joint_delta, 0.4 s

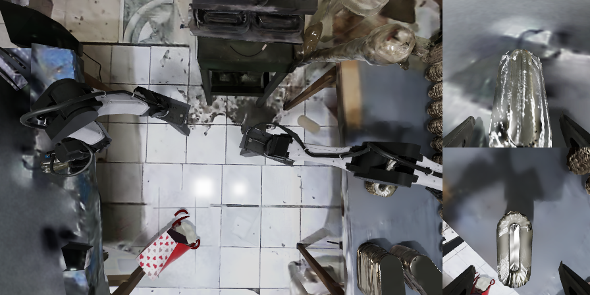R joints -87 127 130 -86 -13 -68, 57 -678 169, 25 -12 -96, -32 -95 3, 91. L joints 144 115 30 50 15 9, -309 506 -13, -50 67 -54, 79 61 2, 91. Camera -122 -42 860, 7 0 -100, 34 -94 3

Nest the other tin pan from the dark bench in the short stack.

R500500500500500500501 L494542515521499509501
